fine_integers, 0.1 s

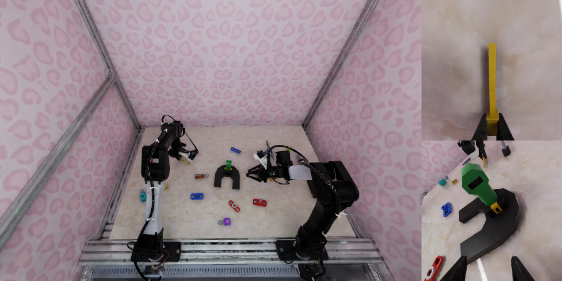R 340 -131 63, 20 89 -41, 76 -40 -51, 46. L 473 261 19, -2 1 -100, -90 44 2, 10. Camera -133 67 872, 66 0 -75, -1 -100 -1
33987,-13107,6268,-19278,-7617,-7585,4553,47331,26104,1945,16568,-26517,-308,1035

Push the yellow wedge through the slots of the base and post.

33958,-13102,6259,-19272,-7619,-7580,4469,46210,25718,2834,19602,-24470,-7,0
